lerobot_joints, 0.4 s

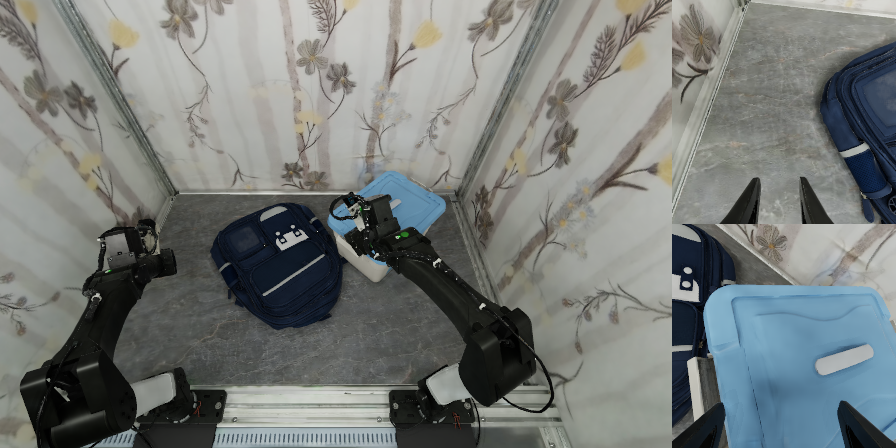R joints 27 83 71 -31 16 -18, 387 -154 231, 75 9 -65, 44 -81 39, 82. L joints 19 69 48 -25 6 5, 327 401 162, 68 13 -72, 19 -98 1, 30. Camera -134 -64 880, 63 -1 -77, 0 -100 1
{"right_j1.pos": 27.1, "right_j2.pos": 83.0, "right_j3.pos": 71.2, "right_j4.pos": -30.6, "right_j5.pos": 15.5, "right_j6.pos": -17.9, "right_grip.pos": 86, "left_j1.pos": 19.2, "left_j2.pos": 68.8, "left_j3.pos": 47.8, "left_j4.pos": -25.0, "left_j5.pos": 6.1, "left_j6.pos": 5.2, "left_grip.pos": 32}

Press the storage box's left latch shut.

{"right_j1.pos": 26.9, "right_j2.pos": 81.7, "right_j3.pos": 71.4, "right_j4.pos": -32.7, "right_j5.pos": 7.3, "right_j6.pos": -26.0, "right_grip.pos": 92, "left_j1.pos": 19.2, "left_j2.pos": 68.8, "left_j3.pos": 47.8, "left_j4.pos": -25.0, "left_j5.pos": 6.1, "left_j6.pos": 5.2, "left_grip.pos": 31}
